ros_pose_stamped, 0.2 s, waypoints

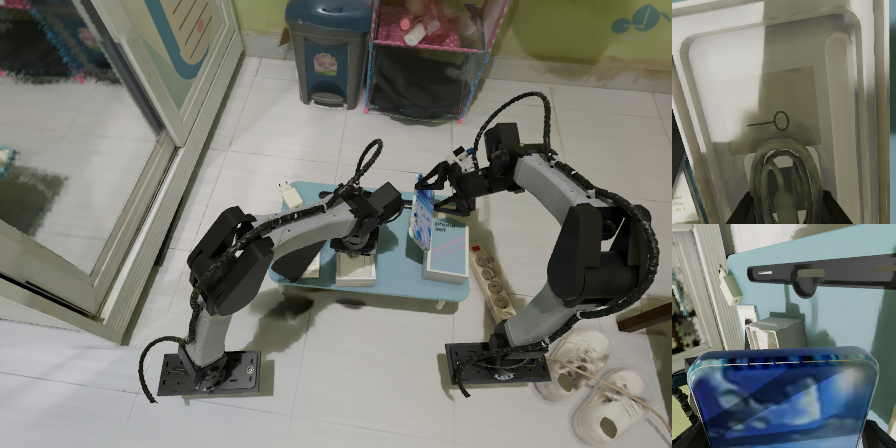R 343 -185 349, 16 75 -65, -20 -62 -76, 83. L 263 -10 265, 21 -1 -98, -18 -98 -3, 37. Camera -115 42 1061, 48 -1 -87, -3 -100 0
right_pose: {position: {x: 0.3429, y: -0.1852, z: 0.3493}, orientation: {x: -0.899, y: 0.125, z: -0.028, w: 0.419}}
right_gripper: {position: 0.0834}
left_pose: {position: {x: 0.2632, y: -0.0097, z: 0.2648}, orientation: {x: -0.990, y: 0.089, z: -0.105, w: 0.004}}
left_gripper: {position: 0.0366}

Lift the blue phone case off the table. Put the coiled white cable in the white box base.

right_pose: {position: {x: 0.3495, y: -0.1694, z: 0.3813}, orientation: {x: -0.845, y: 0.093, z: -0.065, w: 0.523}}
right_gripper: {position: 0.0724}
left_pose: {position: {x: 0.2671, y: -0.0139, z: 0.2708}, orientation: {x: -0.989, y: 0.093, z: -0.115, w: -0.006}}
left_gripper: {position: 0.0475}
